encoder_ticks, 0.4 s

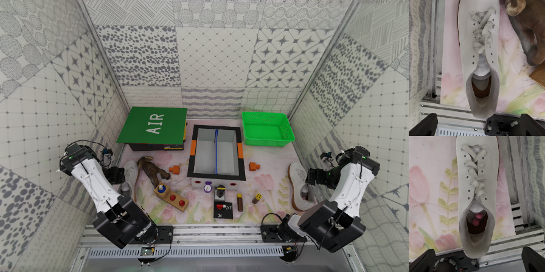R joints -45 70 71 -82 -5 -31, 162 -445 195, 17 -5 -98, -24 -97 1, 90. L joints 47 74 76 -83 7 38, 173 460 201, 18 2 -98, 14 -99 1, 85. Camera -132 80 886, 63 -2 -77, -1 -100 2
1535,2843,2860,1113,1989,1690,90,2580,2894,2913,1108,2122,2478,85

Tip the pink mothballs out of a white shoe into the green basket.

1497,2857,2884,1098,1971,1639,91,2580,2894,2913,1108,2122,2478,85
